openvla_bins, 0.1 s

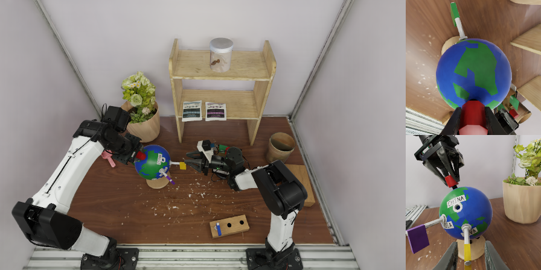R -59 96 832, -99 -14 10, 17 -70 70, 31. L -244 78 778, 26 37 89, 43 -87 24, 28. Camera 883, 0 -64 -77

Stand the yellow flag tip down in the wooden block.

128 131 129 129 128 126 82 128 128 128 128 128 128 37
